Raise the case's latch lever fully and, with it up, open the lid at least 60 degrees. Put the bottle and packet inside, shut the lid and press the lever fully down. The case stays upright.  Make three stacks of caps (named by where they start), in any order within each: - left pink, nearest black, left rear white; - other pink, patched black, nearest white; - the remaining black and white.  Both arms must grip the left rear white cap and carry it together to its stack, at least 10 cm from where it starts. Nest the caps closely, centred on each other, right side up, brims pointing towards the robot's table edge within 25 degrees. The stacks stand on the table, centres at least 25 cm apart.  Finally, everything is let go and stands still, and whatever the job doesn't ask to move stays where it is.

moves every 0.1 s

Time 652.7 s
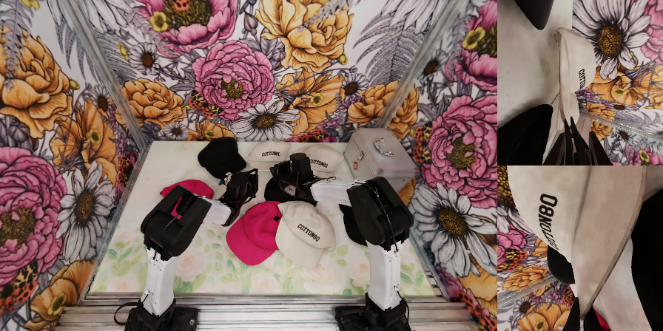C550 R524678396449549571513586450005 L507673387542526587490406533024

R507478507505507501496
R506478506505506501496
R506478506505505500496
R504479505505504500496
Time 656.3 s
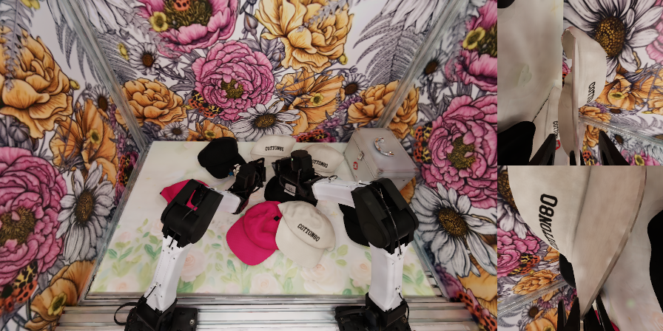C550 R526672398454545577509588454005 L515674400544521587484406530044

L495501503
L497500502
hold
hold
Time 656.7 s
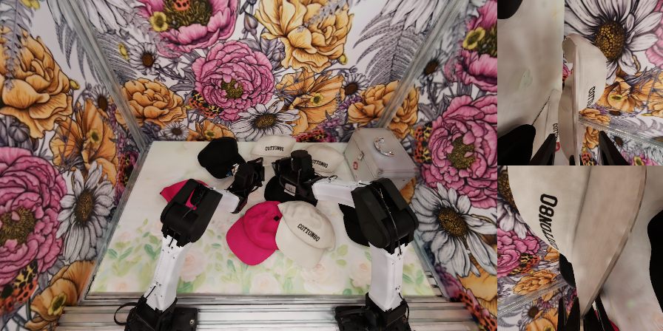C550 R526672398454545577509588454005 L514674401543521588484406531044

hold
L501499500500500500493
L501499500500500500493
L501499500500500500486
L500499500500500500486
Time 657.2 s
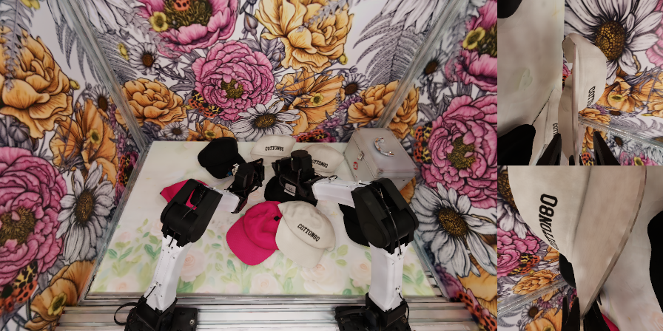C550 R526672398454545577509588454005 L514674401543521588484406531029

L500500499500500500486
L500500499500500500486
L500500499500500500487
L500499500500500500490
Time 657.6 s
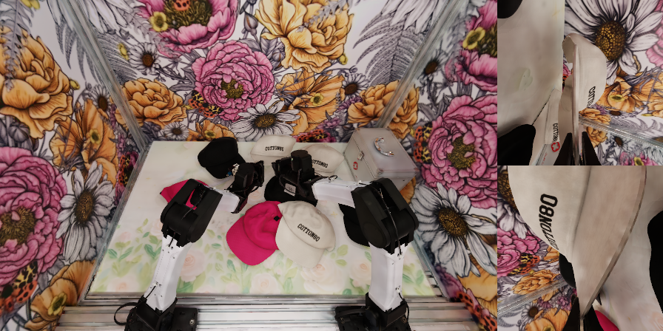C550 R526672398454545577509588454005 L514675401543521588484406531008

L500499500500500500493
L500499500500500500495
hold
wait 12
R488494493497499499496 L488493493498500499497
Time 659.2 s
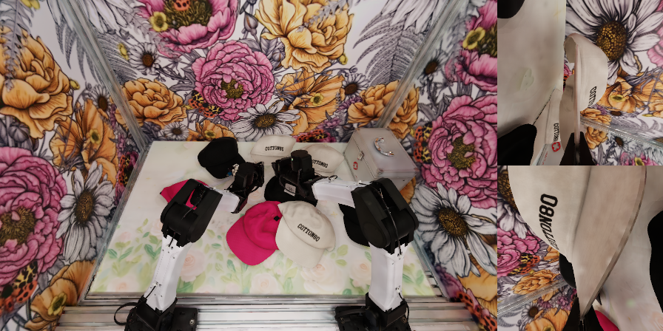C550 R526672398454545576509588454005 L514675401543522587484406532003

R476487487494499499496 L476487487495499499497
R472484485493499499496 L472484485494499498497
R467474485493499498496 L467474484494499498497
R468470483493499497496 L468470483494500497497
